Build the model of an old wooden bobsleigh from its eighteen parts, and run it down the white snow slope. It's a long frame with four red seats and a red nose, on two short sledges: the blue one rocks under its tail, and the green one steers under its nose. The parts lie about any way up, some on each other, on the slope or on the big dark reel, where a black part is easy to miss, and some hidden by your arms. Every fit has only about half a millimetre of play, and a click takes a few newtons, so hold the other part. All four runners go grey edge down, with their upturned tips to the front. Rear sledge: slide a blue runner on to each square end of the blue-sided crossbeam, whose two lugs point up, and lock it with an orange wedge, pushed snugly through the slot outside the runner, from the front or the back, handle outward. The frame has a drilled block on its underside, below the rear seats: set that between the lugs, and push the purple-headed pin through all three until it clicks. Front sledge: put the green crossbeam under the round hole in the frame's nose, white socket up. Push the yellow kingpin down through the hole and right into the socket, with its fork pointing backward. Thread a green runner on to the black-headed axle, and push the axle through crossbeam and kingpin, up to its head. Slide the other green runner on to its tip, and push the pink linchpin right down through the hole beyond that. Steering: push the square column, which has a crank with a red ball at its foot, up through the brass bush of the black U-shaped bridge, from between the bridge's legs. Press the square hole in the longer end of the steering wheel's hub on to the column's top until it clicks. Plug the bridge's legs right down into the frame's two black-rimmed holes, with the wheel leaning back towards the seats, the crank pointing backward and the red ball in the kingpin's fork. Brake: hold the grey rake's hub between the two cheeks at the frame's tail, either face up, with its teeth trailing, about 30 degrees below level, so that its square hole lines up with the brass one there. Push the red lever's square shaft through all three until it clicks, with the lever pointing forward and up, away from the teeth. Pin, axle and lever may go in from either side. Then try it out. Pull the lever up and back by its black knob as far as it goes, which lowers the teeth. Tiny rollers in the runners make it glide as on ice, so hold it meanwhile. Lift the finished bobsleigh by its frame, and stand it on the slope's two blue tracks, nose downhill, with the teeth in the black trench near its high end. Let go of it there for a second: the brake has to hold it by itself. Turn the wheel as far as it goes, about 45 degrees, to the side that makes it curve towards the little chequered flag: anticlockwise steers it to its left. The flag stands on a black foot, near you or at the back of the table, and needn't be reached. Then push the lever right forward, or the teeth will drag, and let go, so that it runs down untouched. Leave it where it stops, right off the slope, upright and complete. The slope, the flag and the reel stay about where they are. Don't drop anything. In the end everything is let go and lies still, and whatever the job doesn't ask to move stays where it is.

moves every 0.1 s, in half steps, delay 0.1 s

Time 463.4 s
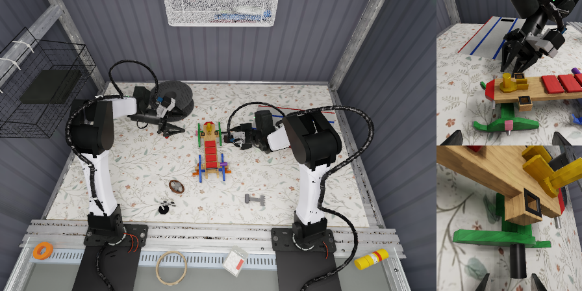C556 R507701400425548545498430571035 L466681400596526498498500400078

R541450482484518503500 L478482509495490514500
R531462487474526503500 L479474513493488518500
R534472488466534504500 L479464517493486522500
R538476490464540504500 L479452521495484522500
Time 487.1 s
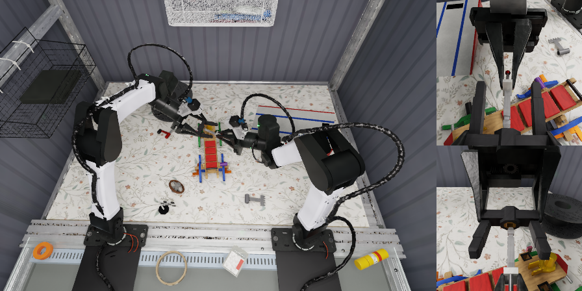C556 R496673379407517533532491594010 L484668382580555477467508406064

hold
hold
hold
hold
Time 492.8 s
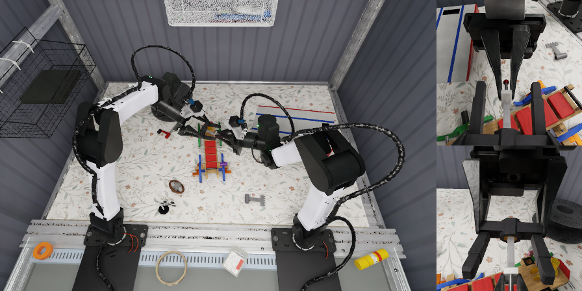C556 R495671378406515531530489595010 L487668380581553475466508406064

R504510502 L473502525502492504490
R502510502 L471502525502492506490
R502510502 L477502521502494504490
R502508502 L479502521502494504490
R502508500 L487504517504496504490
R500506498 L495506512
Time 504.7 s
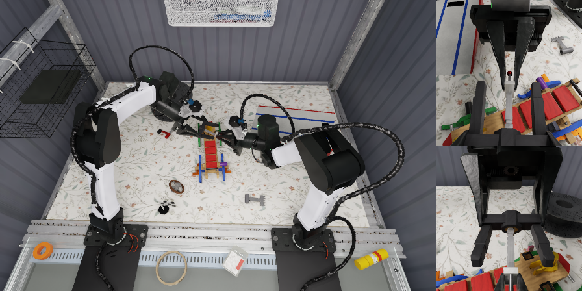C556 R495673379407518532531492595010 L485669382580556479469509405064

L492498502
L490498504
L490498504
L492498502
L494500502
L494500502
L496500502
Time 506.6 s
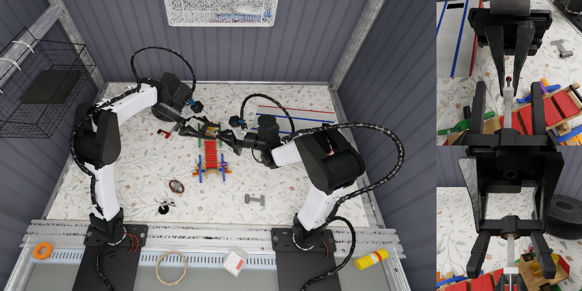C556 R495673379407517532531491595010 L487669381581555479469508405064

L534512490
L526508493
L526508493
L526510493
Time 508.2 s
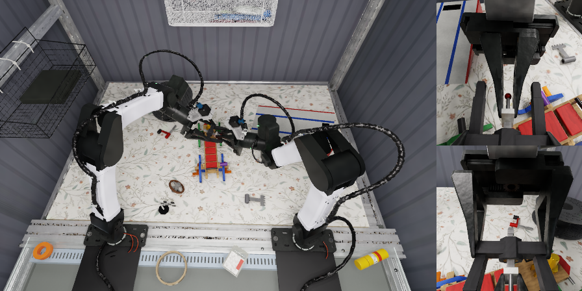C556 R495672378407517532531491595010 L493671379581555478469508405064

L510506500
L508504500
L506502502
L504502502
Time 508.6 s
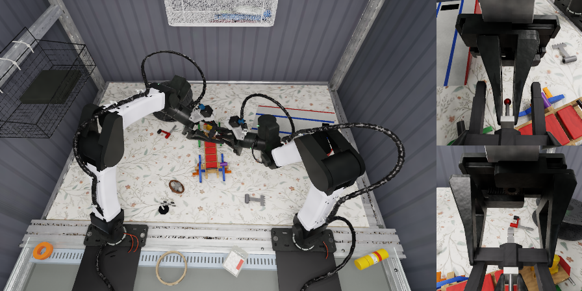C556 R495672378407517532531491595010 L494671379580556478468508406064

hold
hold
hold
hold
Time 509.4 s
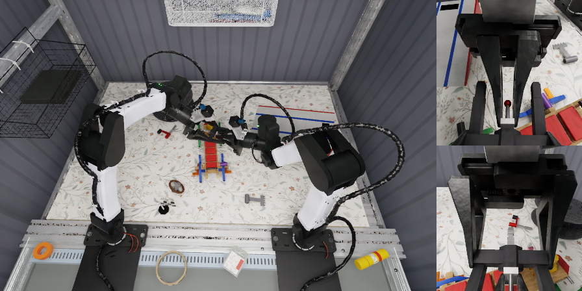C556 R495672379407517533532491594010 L494672379580556478468508406064

L500500500500500498520
L496502504
L494502506
R498500496 L494504506
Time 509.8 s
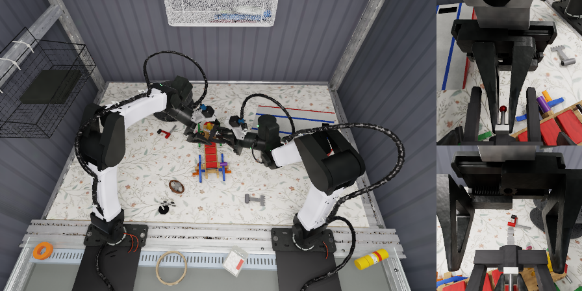C556 R496673379407517534532491594010 L495671378580555476467508406085

R498500496 L494504504
L496504502
L498504502
L496502502
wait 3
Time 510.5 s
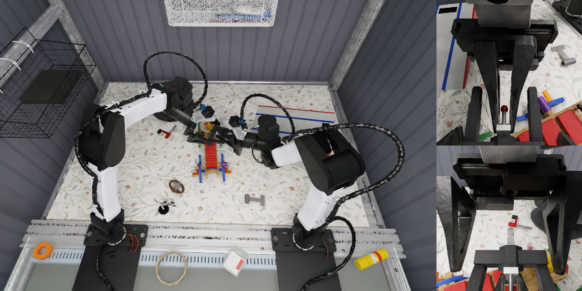C556 R496673379407517533532491594010 L495672378580555476467508406085

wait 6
L486490507
L470482511500498502500
L453466516502498504500
L447450518
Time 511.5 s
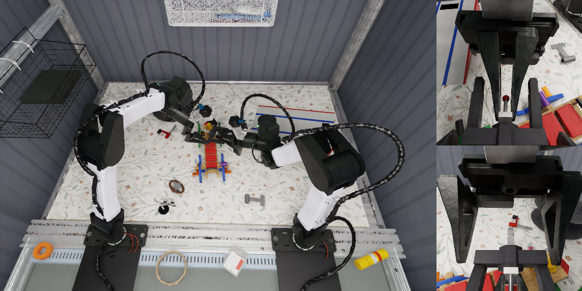C556 R495672379407517533531491594010 L493672379580555477468507406085

L464436496509494512500
L483436471511488520500
L492440450511476526500
L491442442511468528500
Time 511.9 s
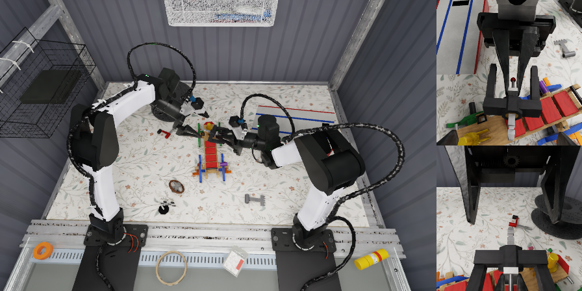C556 R495672379407517533531491594010 L486664381579559483473509404085

L479472445503460530500
L466500455495456532500
L454530460487456533500
L450542460483458533500
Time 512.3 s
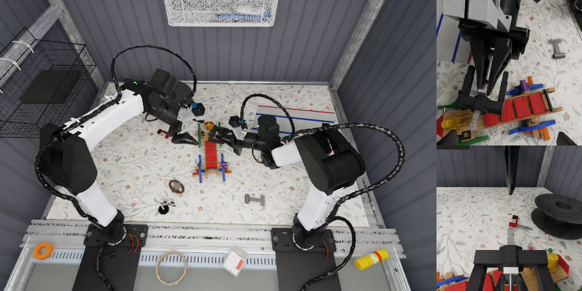C556 R495672379407517533531491594010 L482659369572569494487506401085

L463532474489468525500
L463530472491472522500
L460534466491474522500
L460534464491478522500
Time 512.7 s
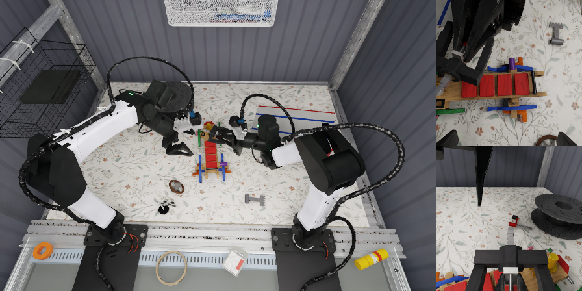C556 R495672379407517533531491594010 L476666362563578497502495400085

L458536462491478522500
L454540460489478525500
L454542456487478525500
L452544454487478525500
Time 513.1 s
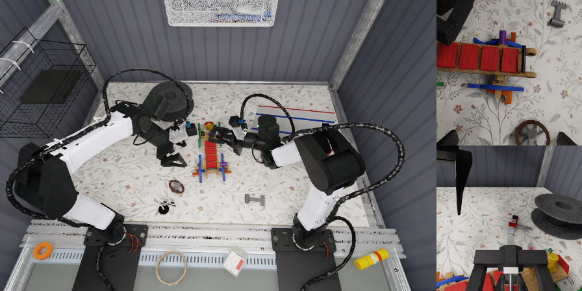C556 R495672379407517533531491594010 L469673355555583497513488402085

L450546452487478527500
L450546454489480527500
L456548458491482524500
L460546464493484522500
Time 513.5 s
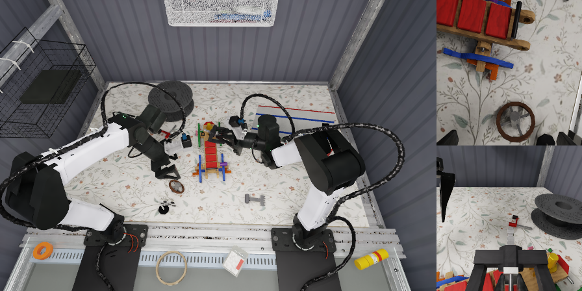C556 R495672379407517533531491594010 L463679348548588495523482404085

L465544470493486520500
L477528485499488516500
L488524497503492512500
L494522500504494510500
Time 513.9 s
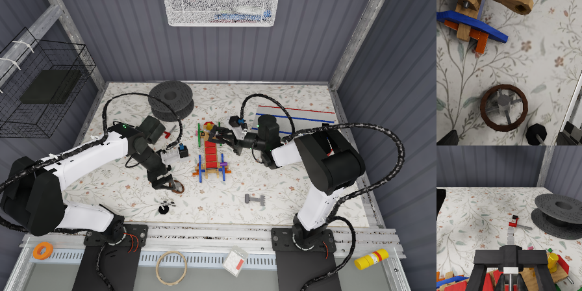C556 R495672379407517533531491594010 L458687342540591492531478408085

L496524502506496508500
L496522502506498508500
L498520504506498506500
L500516506506498506500
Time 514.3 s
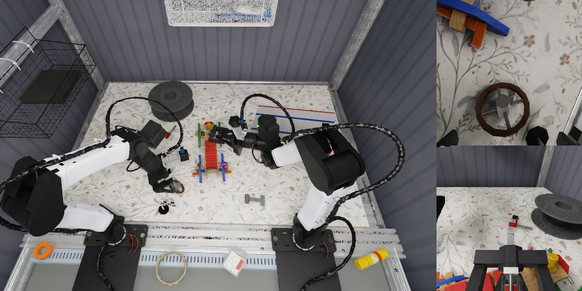C556 R495672379407517533531491594010 L457691340538592492534478408085

L500518506506498506500
L502520506506500506500
L500518506506500506500
L500512508504500506500
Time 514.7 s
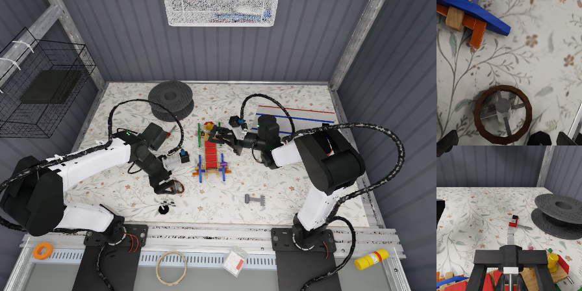C556 R495672379407517533531491594010 L457693340539592493534478408085

L498508508504500506500
L498506506504500506500
L498504506504500506500
L496504504504500506500
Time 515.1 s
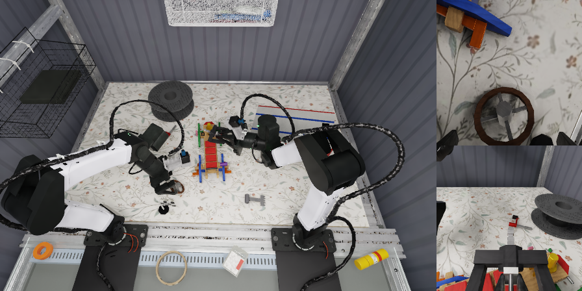C556 R495672379407517533531491594010 L458694340539592493534479408085

L496504504
L498502504
hold
hold
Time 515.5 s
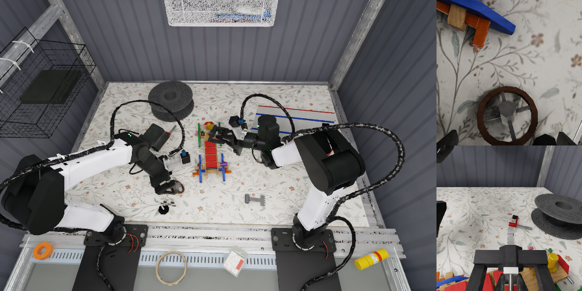C556 R495672379407517533531491594010 L457694341537593494534481408085

hold
hold
L506506500502494502500
L510514500504488506500
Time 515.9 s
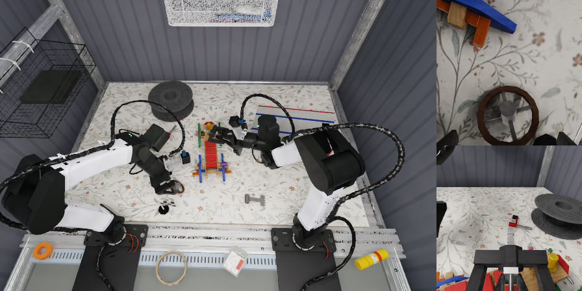C556 R495672379407517533531491594010 L457694341536593495535481408085

L510516500504488506500
L504514502502488506500
L502514506502490504500
L504518504502492502500
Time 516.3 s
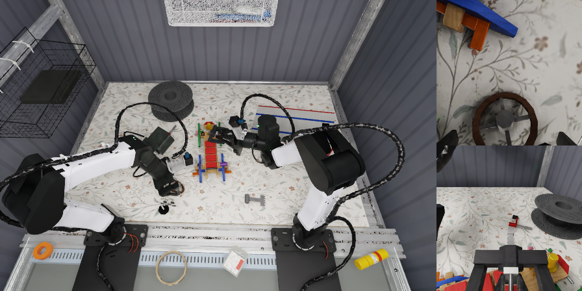C556 R495672379407517533531491594010 L459696340534594497538484409085

L502518500
L502518500
L504516502
L504516502
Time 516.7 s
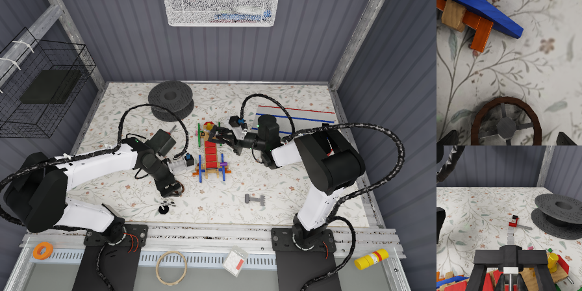C556 R495672379407517533531491594010 L460698341533594499541485410085

L504516500
L504518500
L502514500
L502510500
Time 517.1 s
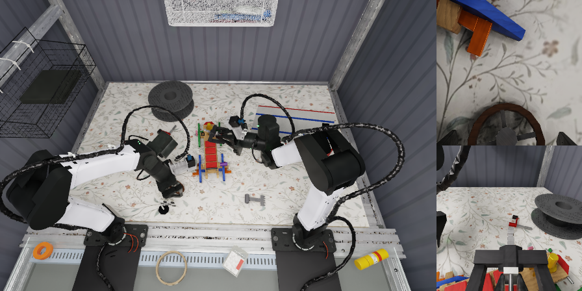C556 R495672379407517533531491594010 L460700341533594499541485410085

L500506502
L500504500
L498504498
L498504498
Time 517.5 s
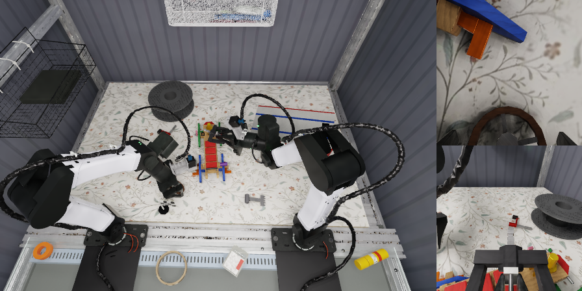C556 R495672379407517533531491594010 L461701341533594500541485410085

L498504498
hold
hold
hold
L500500500500500500460
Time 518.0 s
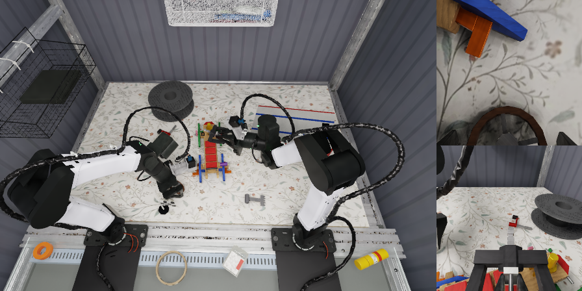C556 R495672379407517533531491594010 L461701341533594499541485410085

L500500500500500500460
L500500500500502500460
L500500500500500500460
L500500500500500500460
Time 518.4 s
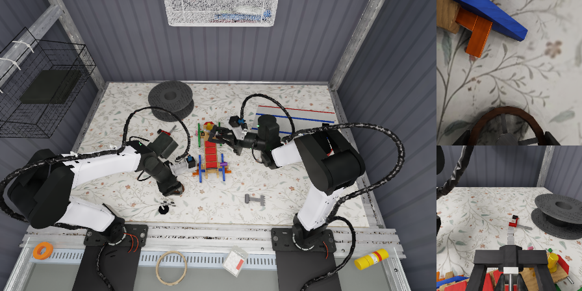C556 R495672379407517533531491594010 L461701341533594499541485410062

L500500500500500500460
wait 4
L500484500
L500468498
R494484496502500502491 L498460506494492500490
R488470491502500504491 L499454516492482498490
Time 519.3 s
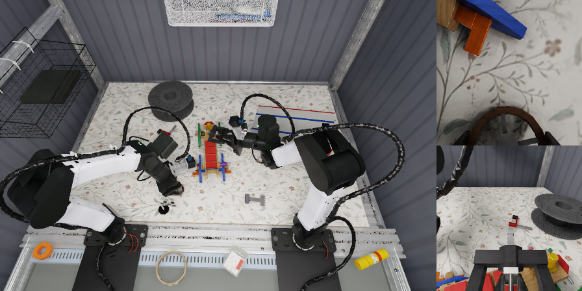C556 R495672379407517533532491594010 L460701340532595499542484410062

R481450483502500508491 L501454526488470497490
R473428475503498512491 L499462528482462495490
R470416467503498514491 L499466528476456495490
R472416465501498516491 L501468528474454493490
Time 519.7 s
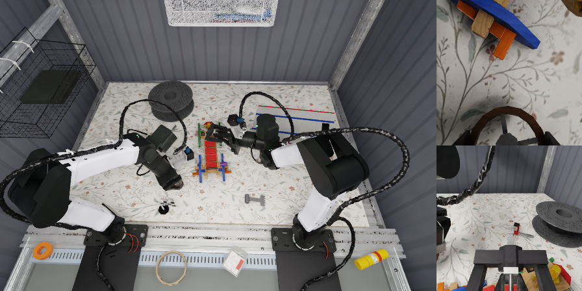C556 R493668377407514533531490594010 L460697344532595499551482416062

R474418465497498516491 L503468528474452493490
R476422463497498516491 L501468528474452491490
R478422461495496516491 L501466528472452491490
R480420459495496516491 L501466528472452491490
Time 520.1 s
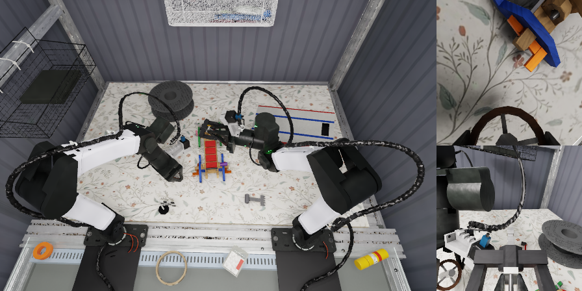C556 R489656372405506531530491595010 L459694349533594497568474432062

R484422461493498516491 L503466530471452489490
R486424461493498516491 L503464532471452489490
R488430466489500519491 L506462538471452487490
R489436470485502519491 L510458542471452485490
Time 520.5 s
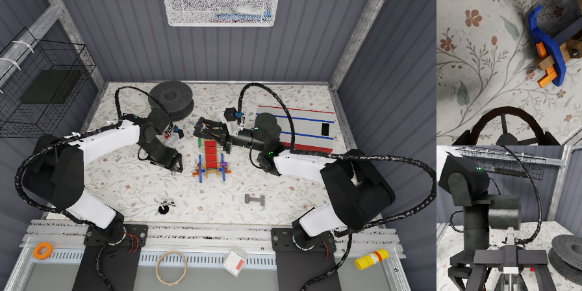C556 R486644364404498527527495596010 L459691355537593494583464456062

R491448478479504519491 L514454549473452483490
R493454484475506519491 L519450555473452481490
R498472496469510517491 L525444563475456477490
R500486506465512518491 L529442567477458475490
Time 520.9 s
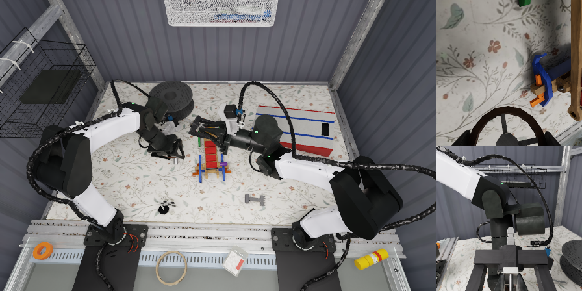C556 R484638360404493527527507596010 L460687365543590494588457481062

R502494510471512515491 L524450549481468477490
R505510518467514514491 L528450549483474477490
R505526526465516514491 L532446553485478475490
R503528522470514511491 L530452547489484476490
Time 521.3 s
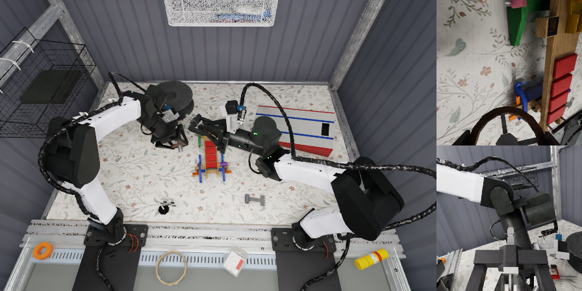C556 R483638362406492534531523592010 L464682375551586496586448498062

R505544532466518510491 L532448549493486474490
R512550538464520510491 L534444550493488472490
R516560545460524512491 L541436562497488470490
R520568547458526512491 L543432566497490468490
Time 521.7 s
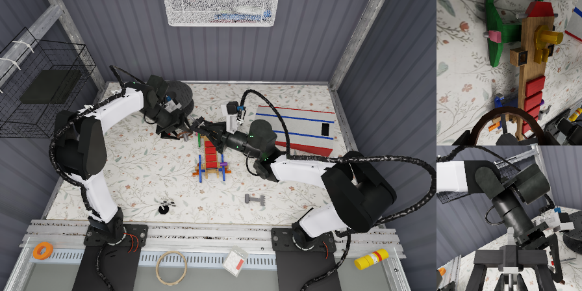C556 R484646366410497543538541583010 L469677384559581498581441505062

R524568547459528514491 L543434560497492468490
R526560543463530516491 L543434558497492468490
R524536533475524515491 L530448537497494474490
R523528529479522513491 L529450529497496476490
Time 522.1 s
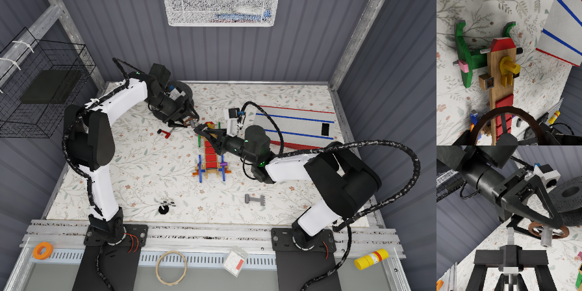C556 R486659372415506553546559567010 L475671393568574501573433509062

R523520525485520513491 L529452525499498476490
R523522523485518513491 L529450529501500478490
R523526521486518511491 L531456519503500478490
R521520517488516509491 L531460511503500480490
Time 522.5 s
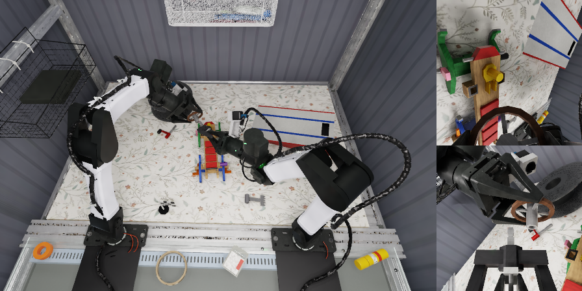C556 R488665375420510559548568555010 L478668397572569501569428512062

R519510515492514508491 L528464505503500482490
R515502511496510508491 L524468501501502484490
R512500509500508506491 L524472493501502486490
R510498506502506504491 L521476485501504488490
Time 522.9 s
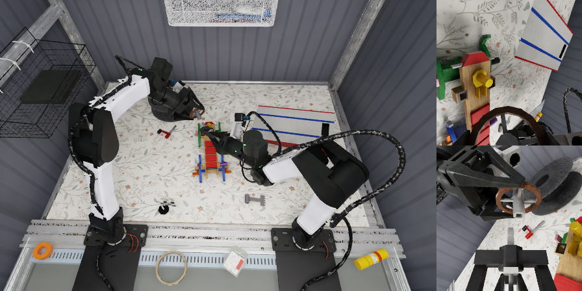C556 R489668377422512562549572549010 L480666398575566503566426513062

R510496504504504504491 L519480481501504488490
R510494504504504502491 L517474481504504490490
R508494504504504502491 L515464485505504488490
R506496504 L512456491507502488490
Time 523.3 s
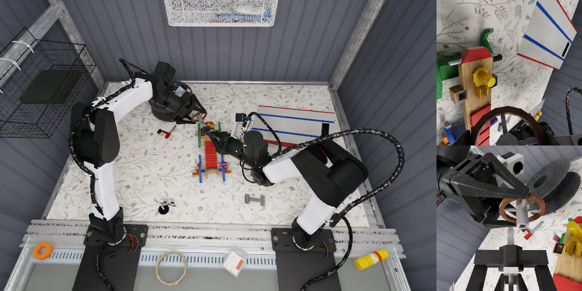C556 R490668377423511563549573548010 L482669396575567501566426515062

R504494502 L510452494509502488490
L508452494509502488490
L508454494508504490490
L508456494508504490490
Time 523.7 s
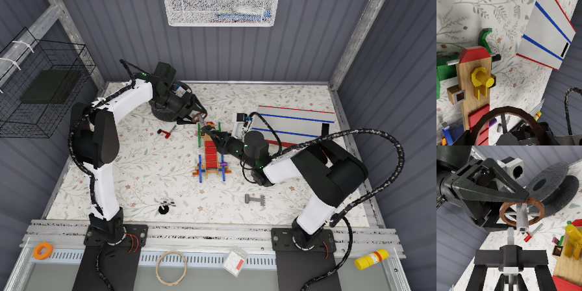C556 R490667378424510564549572548010 L482669396575566502565425515062

L508460494506504490490
L506470496506502492490
L504482500504502496490
L502494502
